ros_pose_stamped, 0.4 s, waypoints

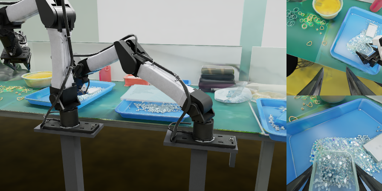R 304 387 27, 46 58 -67, 78 -62 1, 80. L 183 531 179, 55 16 -82, 28 -96 0, 51. Camera -807 -226 418, 93 22 -30, 23 -97 0
right_pose: {position: {x: 0.3036, y: 0.3873, z: 0.0272}, orientation: {x: -0.822, y: -0.399, z: -0.366, w: 0.174}}
right_gripper: {position: 0.0804}
left_pose: {position: {x: 0.1826, y: 0.5314, z: 0.1793}, orientation: {x: -0.944, y: -0.135, z: -0.296, w: 0.044}}
left_gripper: {position: 0.0512}

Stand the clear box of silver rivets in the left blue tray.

right_pose: {position: {x: 0.3042, y: 0.3890, z: 0.0247}, orientation: {x: -0.822, y: -0.399, z: -0.366, w: 0.178}}
right_gripper: {position: 0.0918}
left_pose: {position: {x: 0.1827, y: 0.5311, z: 0.1791}, orientation: {x: -0.946, y: -0.131, z: -0.294, w: 0.045}}
left_gripper: {position: 0.0509}
